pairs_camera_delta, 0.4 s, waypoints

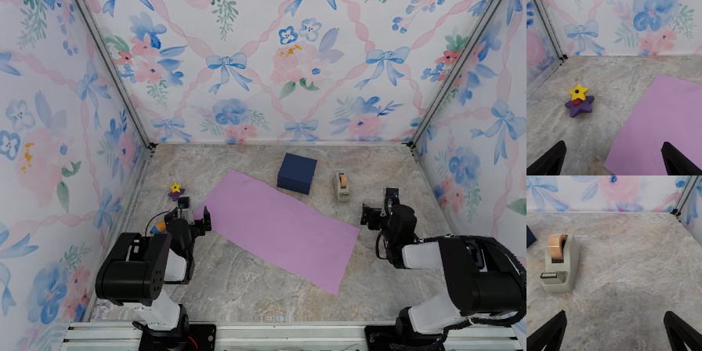R 390 107 937, 9 -44 90, 100 4 -8, 92. L -240 115 922, -8 -58 81, 100 -3 8, 92. Camera 874, 0 -63 -78

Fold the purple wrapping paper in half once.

R: position x=-30 y=-20 z=-16 rotation rx=-6.1 ry=-2.9 rz=-9.6 grip=-58 | L: position x=-2 y=-10 z=-13
